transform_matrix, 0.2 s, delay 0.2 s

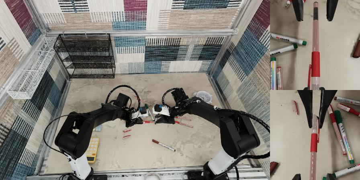R 291 -77 105, -1 75 -67, 100 1 1, 31. L 292 21 81, -2 -74 -68, -100 1 1, 12. Camera -113 56 880, 63 -1 -78, -3 -100 -1
right matrix: -0.013 1.000 -0.007 0.291 0.666 0.014 0.746 -0.077 0.746 0.005 -0.666 0.105; gripper: 0.031
left matrix: 0.004 -1.000 -0.016 0.292 -0.676 0.009 -0.737 0.021 0.737 0.014 -0.676 0.081; gripper: 0.012

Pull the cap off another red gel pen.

right matrix: 0.013 1.000 0.004 0.290 0.673 -0.012 0.739 -0.067 0.739 -0.007 -0.673 0.088
left matrix: 0.001 -1.000 -0.015 0.292 -0.677 0.010 -0.736 0.021 0.736 0.011 -0.677 0.081; gripper: 0.000
